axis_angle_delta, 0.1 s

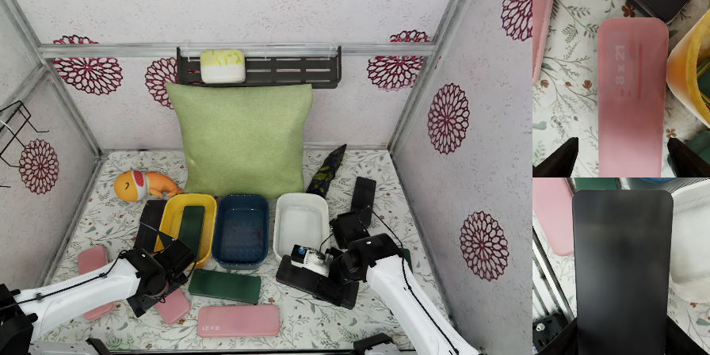R 176 -209 129, 12 31 -94, 93 -37 -1, 70. L 193 214 50, 23 23 -94, 64 -76 -3, 86. Camera -108 -69 878, 64 -1 -77, -2 -100 0

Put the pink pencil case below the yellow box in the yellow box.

right position: 0.0 0.0 0.0; rotation: 0.20 -0.98 0.00 0.1; gripper: 2.9
left position: 0.5 -0.5 -1.5; rotation: -0.78 -0.59 0.21 1.7; gripper: 8.6
